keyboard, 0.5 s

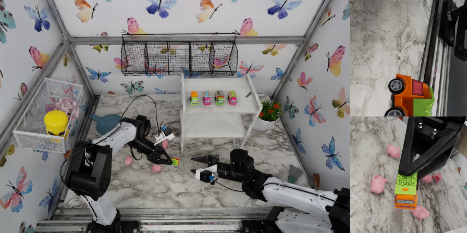R 79 700 328, -90 29 32, 5 -67 74, 40. L -23 726 359, 81 51 -29, 20 -70 -68, 24. Camera 872, 0 77 63, 100 -1 0

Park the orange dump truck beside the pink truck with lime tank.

R> a1 r1 L> r1 x5
